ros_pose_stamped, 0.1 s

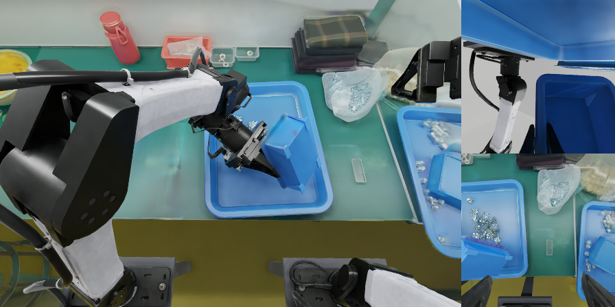R 272 -279 307, 45 0 -89, -1 -100 0, 92. L 218 -89 120, -52 -77 -37, 84 -54 -7, 11. Camera 59 3 557, 41 0 -91, 1 -100 0
right_pose: {position: {x: 0.2724, y: -0.2789, z: 0.3068}, orientation: {x: 0.973, y: -0.004, z: 0.230, w: 0.001}}
right_gripper: {position: 0.0918}
left_pose: {position: {x: 0.2181, y: -0.0892, z: 0.1201}, orientation: {x: 0.717, y: 0.413, z: -0.506, w: 0.244}}
left_gripper: {position: 0.0106}

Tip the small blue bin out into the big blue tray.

right_pose: {position: {x: 0.2725, y: -0.2789, z: 0.3069}, orientation: {x: 0.973, y: -0.004, z: 0.230, w: 0.001}}
left_pose: {position: {x: 0.2189, y: -0.0746, z: 0.1283}, orientation: {x: 0.739, y: 0.419, z: -0.475, w: 0.230}}
left_gripper: {position: 0.0000}
